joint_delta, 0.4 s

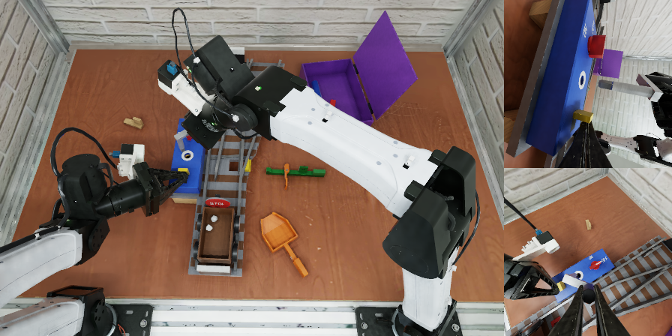R joints 49 117 111 -43 -6 -8, 349 119 190, 34 55 -76, 85 -53 -1, 15. L joints -4 73 15 30 50 -69, 272 153 104, 50 -81 -30, 19 -24 95, 0. Camera -6 6 716, 44 0 -90, 1 -100 0

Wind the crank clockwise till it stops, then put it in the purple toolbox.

R502512586410507504485
